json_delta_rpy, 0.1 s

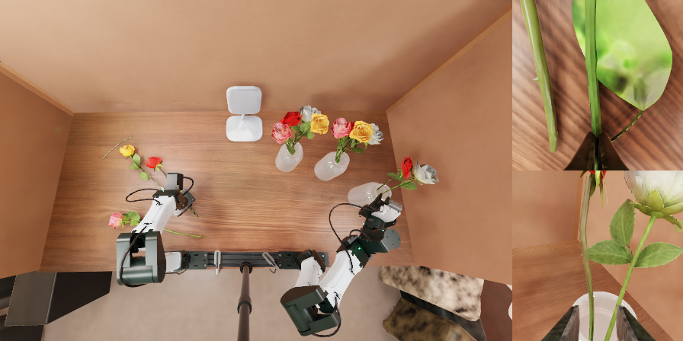R 245 -500 243, 84 -52 -17, -50 -85 15, 25. L 230 260 14, 0 0 -100, 71 -71 0, 5. Camera 149 -7 998, 24 -4 -97, 1 -100 4

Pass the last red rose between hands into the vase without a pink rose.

{"right": {"position": {"x": -6.8, "y": 18.9, "z": 1.3}, "rotation": {"roll": 0.1, "pitch": -0.4, "yaw": 1.0}, "grip": 0.54}, "left": {"position": {"x": 2.1, "y": 0.3, "z": 5.7}, "rotation": {"roll": 0.0, "pitch": -0.3, "yaw": -0.1}, "grip": 0.00}}
